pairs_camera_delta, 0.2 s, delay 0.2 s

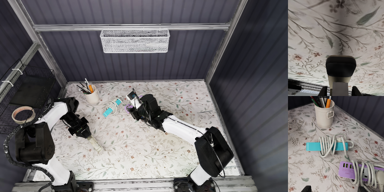R -69 57 848, -66 -19 73, 64 -65 41, 54. L -323 219 860, 35 73 59, 69 -62 37, 29. Camera 904, 0 -62 -78

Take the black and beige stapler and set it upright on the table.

R: position x=-22 y=-32 z=+14 rotation rx=+2.6 ry=-16.2 rz=-1.4 grip=-4 | L: position x=-17 y=+47 z=+25 rotation rx=-5.3 ry=+0.4 rz=+6.1 grip=-29
